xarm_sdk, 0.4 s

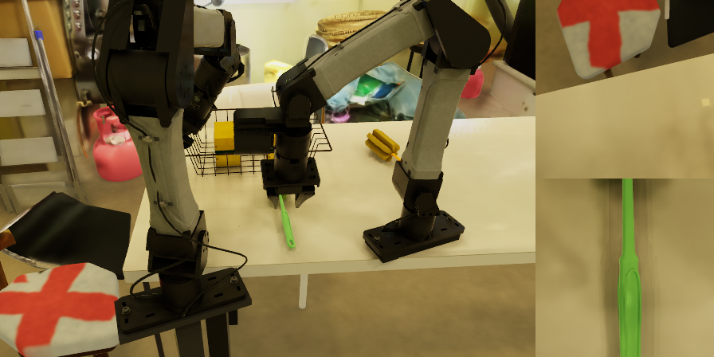R 114 -4 77, 24 -6 -97, -27 -96 0, 40. L 248 181 175, 26 47 -85, 87 -50 -2, 77. Camera -505 286 557, 79 -32 -53, -37 -93 0
right.set_servo_cartesian([114.3, -4.5, 77.2, -179.7, -14.6, -15.8])
right.set_gripper_position(369)
left.set_servo_cartesian([248.0, 181.4, 175.4, -179.0, -32.3, 59.5])
left.set_gripper_position(713)

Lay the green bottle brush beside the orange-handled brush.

right.set_servo_cartesian([137.6, -11.9, 24.8, -181.1, -14.5, -14.8])
right.set_gripper_position(368)
left.set_gripper_position(724)
